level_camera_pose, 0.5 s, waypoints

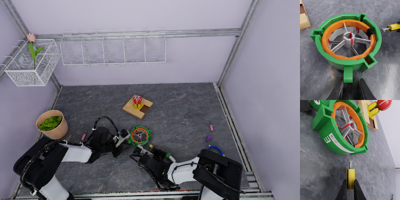R 13 850 359, -11 53 84, 48 -71 51, 12. L -129 870 395, 70 60 39, 50 -1 -87, 29. Camera 888, 0 78 63, 100 1 0
R503712340489553584548429551012 L468717349570560539550499413029

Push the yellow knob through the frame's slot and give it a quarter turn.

R503713340489553584548429551000 L469715351571557541550500414029
